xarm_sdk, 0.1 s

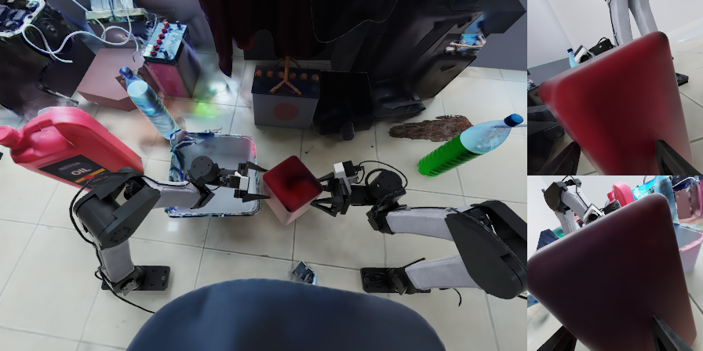R 237 -141 157, 5 100 -3, 91 -6 -41, 68. L 260 -8 163, -18 -98 5, -91 15 -38, 70. Camera 53 -2 749, 37 1 -93, 1 -100 -1
right.set_servo_cartesian([236.8, -141.3, 157.1, -94.2, -65.5, 0.9])
right.set_gripper_position(631)
left.set_servo_cartesian([259.9, -7.8, 162.5, -82.6, -67.4, 163.0])
left.set_gripper_position(648)

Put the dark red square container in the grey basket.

right.set_servo_cartesian([256.5, -131.0, 164.9, -91.7, -66.4, -2.0])
right.set_gripper_position(619)
left.set_servo_cartesian([254.9, -16.6, 155.9, -83.3, -69.0, 163.8])
left.set_gripper_position(638)
